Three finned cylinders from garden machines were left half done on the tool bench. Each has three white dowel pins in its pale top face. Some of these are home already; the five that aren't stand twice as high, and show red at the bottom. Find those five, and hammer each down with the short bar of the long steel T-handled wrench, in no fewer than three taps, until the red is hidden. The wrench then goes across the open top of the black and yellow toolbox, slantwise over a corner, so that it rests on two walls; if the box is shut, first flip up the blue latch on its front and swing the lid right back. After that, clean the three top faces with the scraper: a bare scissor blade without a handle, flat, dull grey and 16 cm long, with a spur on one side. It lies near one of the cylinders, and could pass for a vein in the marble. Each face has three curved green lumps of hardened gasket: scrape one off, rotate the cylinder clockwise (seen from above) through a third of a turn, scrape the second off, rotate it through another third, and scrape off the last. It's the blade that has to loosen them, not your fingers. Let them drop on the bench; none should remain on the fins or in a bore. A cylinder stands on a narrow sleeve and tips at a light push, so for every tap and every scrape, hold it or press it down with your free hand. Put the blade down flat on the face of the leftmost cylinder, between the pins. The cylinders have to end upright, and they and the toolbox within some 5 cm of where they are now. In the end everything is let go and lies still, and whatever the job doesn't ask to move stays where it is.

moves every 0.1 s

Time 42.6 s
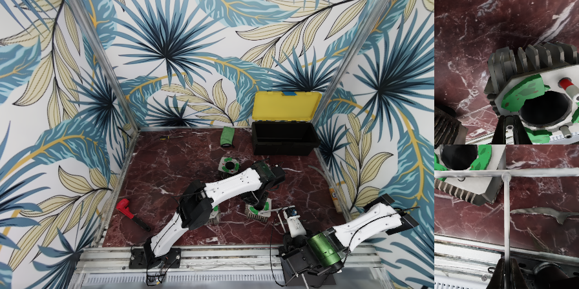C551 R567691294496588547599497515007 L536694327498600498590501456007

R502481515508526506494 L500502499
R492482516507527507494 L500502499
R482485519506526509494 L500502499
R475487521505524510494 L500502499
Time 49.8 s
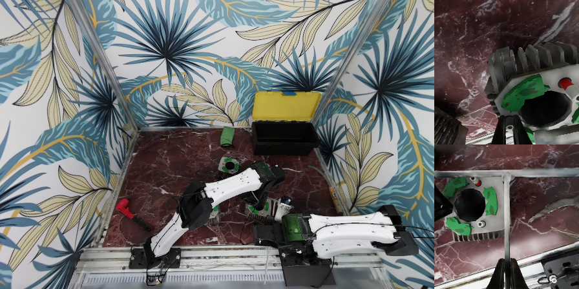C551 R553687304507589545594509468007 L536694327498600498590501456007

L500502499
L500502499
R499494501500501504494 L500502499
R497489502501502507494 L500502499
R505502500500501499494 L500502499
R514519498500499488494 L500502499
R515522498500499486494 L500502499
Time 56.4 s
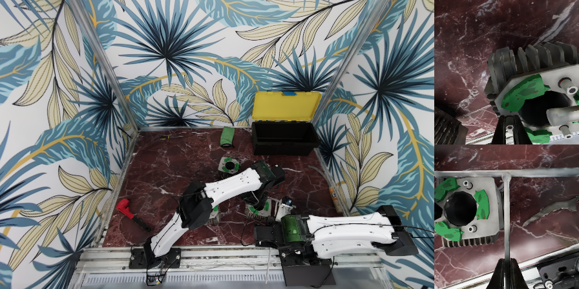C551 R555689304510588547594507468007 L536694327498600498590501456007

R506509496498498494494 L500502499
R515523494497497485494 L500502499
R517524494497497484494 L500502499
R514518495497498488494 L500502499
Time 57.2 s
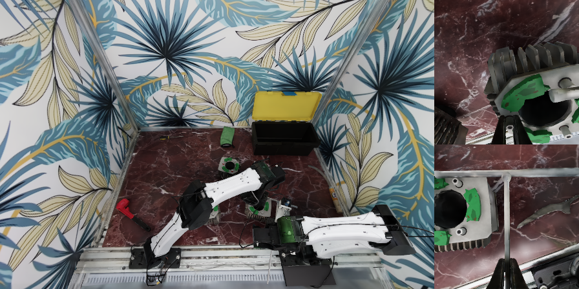C551 R556691304514587547595502468007 L536694327498600498590501456007

R483474501499501518494 L500502499
R489483500499501511494 L500502499
R495493499498500505494 L500502499
R499500498 L500502499
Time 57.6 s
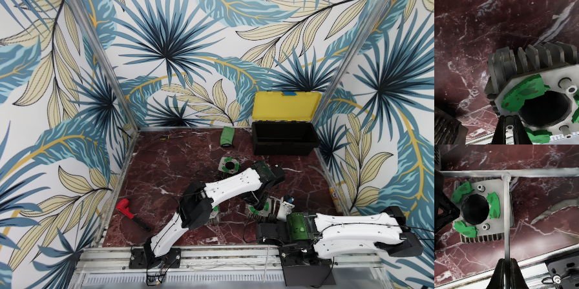C551 R553685305504588547593514466007 L536694327498600498590501456007

R499501498 L500502499
R499501497 L500502499
R499501497 L500502499
R499501498 L500502499
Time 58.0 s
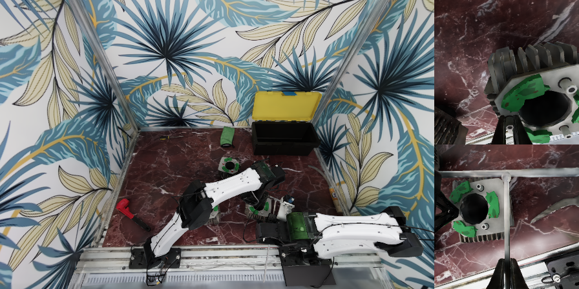C551 R553685305504589546593514466007 L536694327498600498590501456007

L500502499
L500502499
L500502499
L500502499
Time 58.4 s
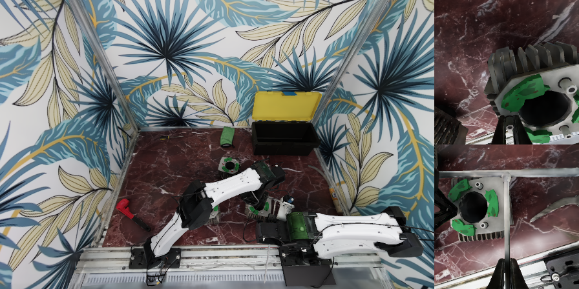C551 R553686304504589545593513466007 L536694327498600498590501456007

L500502499
L500502499499500500514
L500502499499500500514
L500502499499500500512
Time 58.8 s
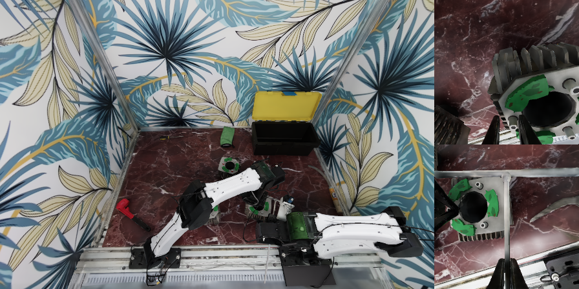C551 R553686304504589545593513467007 L535693328497600499590503456019

L502502498
L503502497
L503502497
L503502497
L503502497
L503502497
L503502497
L503488497500500495500
L503474497501500492500
L503459497503500488500
L503445497504500485500
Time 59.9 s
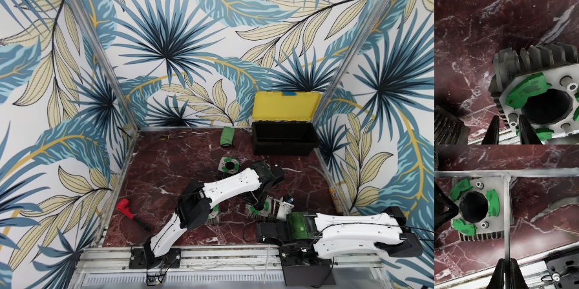C551 R553686304503589545593513467007 L535691328499600501590501456020

L503448497504500486500
L500449502504499486500
L497456507504499488500
R499493504499498498494 L490469519504497491500
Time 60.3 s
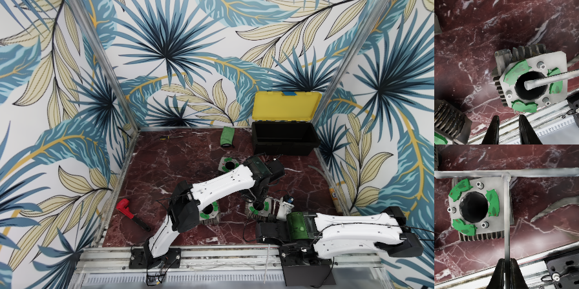C551 R553685304503589545593514467007 L535681329509599505590494456020

R499486508497495497494 L484478530504496493500
R499481511496493496494 L479486538503495494500
R501483513493488493494 L479490542504495495500
R501487514491485491494 L481489540504496495500
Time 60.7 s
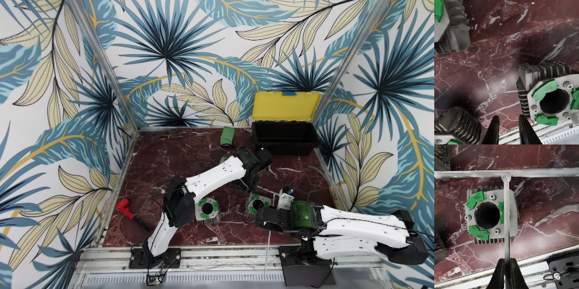C551 R552678310502590543594513468007 L528682340509599507592494462020

R500489515490482490494 L482487539505497495500
R499495507491484492494 L489486527505499495500
R497496507491482494494 L488489528505499496500
R497497509491481495494 L486491531505498497500
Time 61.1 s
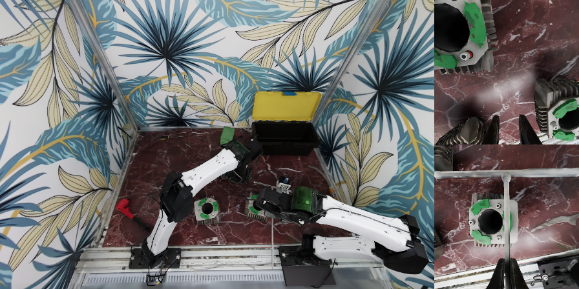C551 R552675315502593537598506479007 L523682350510599510594494465020

R495494514490481496494 L483492538505497497500
R493497509492484497494 L486492531504497498500
R492498509493482498494 L486495533504497498500
R492499510493481499494 L488497535504497498500
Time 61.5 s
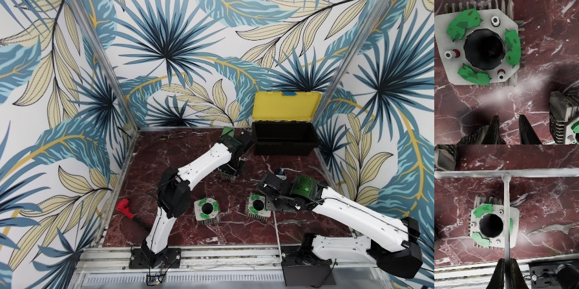C551 R553673319502595531600501491007 L516683359509599512595495469020

R491497516492480500494 L486498540504497498500
R490498512494484501494 L490496533504497498500
R488499512495482502494 L488495535505497499500
R488500513495481503494 L487495536505497499500
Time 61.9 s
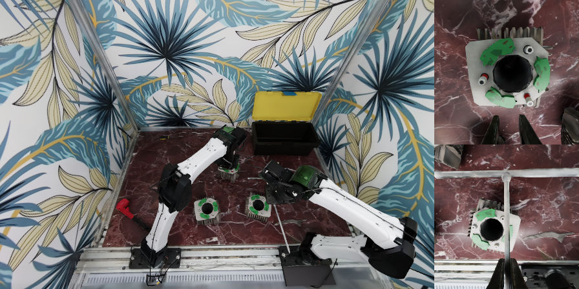C551 R553671324500597526600499504007 L511685369507599515596497473020

R487498518495480505494 L485496541505497499500
R487499514497484505494 L487496531504498499500
R484500517498480506494 L491495519503498499500
R484500522498476507494 L498491508
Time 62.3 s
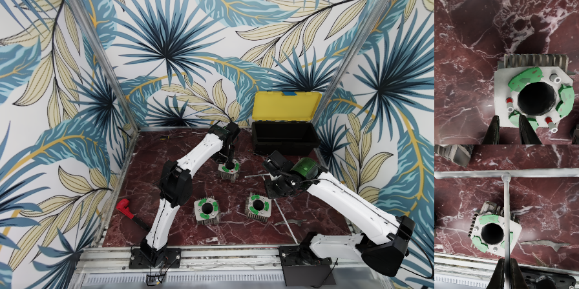C551 R553671329495597522598501518007 L506687378506598517597498476020

R482501530499473508494 L503490504
R482501534501471510494 L504490503
R479503532504468511494 L504490503
R479503532506468511494 L504491503
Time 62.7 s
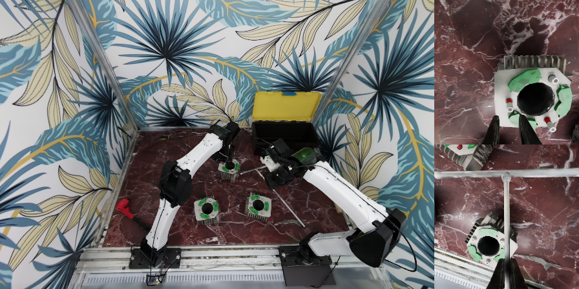C551 R552672339486597519592505539007 L507686378507598518597498476020

R478504532509468511494 L503493502
R478505534510468512494 L502496500
R478507534512469512494 L501499499
R478509534514470512494
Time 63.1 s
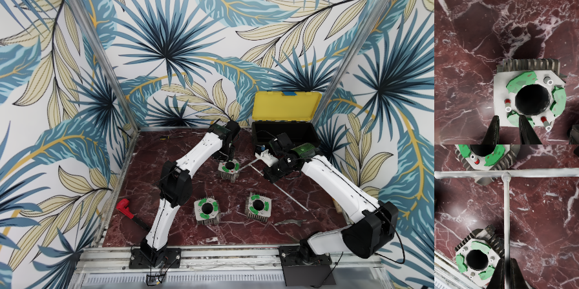C551 R551674349476595522579506561007 L507685379508598519597497476020

R477513532515471511494
R479517528514474510494
R480516522511478508494
R481514518510482508494
